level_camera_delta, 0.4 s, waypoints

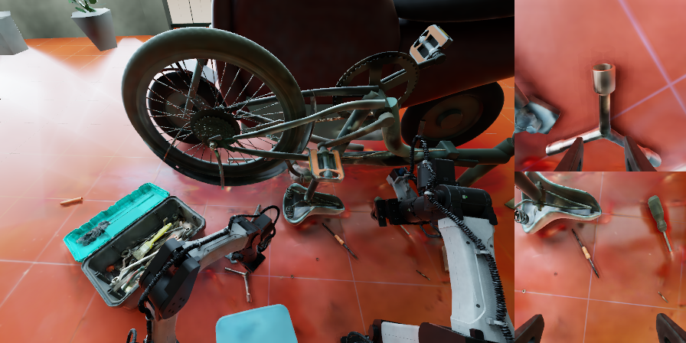R 374 569 370, -2 88 47, 100 -1 5, 94. L -43 835 332, -1 100 0, 75 0 -66, 35. Camera 887, -1 72 69, 100 2 0

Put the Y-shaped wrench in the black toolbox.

R500500500 L498550499499506501499
